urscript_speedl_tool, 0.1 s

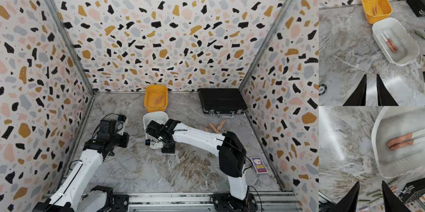R 60 775 373, 11 97 22, 5 -23 97, 48. L -168 719 403, 28 75 60, 95 -12 -29, 22. Camera 871, 1 76 65, 100 -1 0

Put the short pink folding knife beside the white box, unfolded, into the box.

speedl(in_tool([-0.137, 0.067, -0.002, -0.14, 0.25, 1.15]), a=5) # right
rq_move(122) # right
speedl(in_tool([0.020, 0.296, 0.026, -0.69, 0.53, -0.49]), a=5) # left
rq_move(195) # left
